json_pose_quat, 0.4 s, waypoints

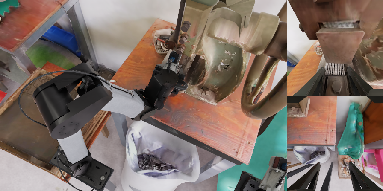R 190 -283 90, 64 0 -77, 0 -100 0, 70. L 429 80 120, 96 5 -29, 5 -100 -3, 56. Camera -19 -27 726, 43 22 -87, 45 -89 0
{"right": {"position": [0.190, -0.283, 0.090], "rotation": [0.000, 0.941, -0.002, 0.339], "gripper": 0.070}, "left": {"position": [0.429, 0.080, 0.120], "rotation": [0.025, -0.803, -0.010, -0.595], "gripper": 0.056}}

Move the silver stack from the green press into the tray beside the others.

{"right": {"rotation": [0.000, 0.941, -0.001, 0.340]}, "left": {"position": [0.423, 0.081, 0.108], "rotation": [0.025, -0.810, -0.004, -0.586], "gripper": 0.055}}
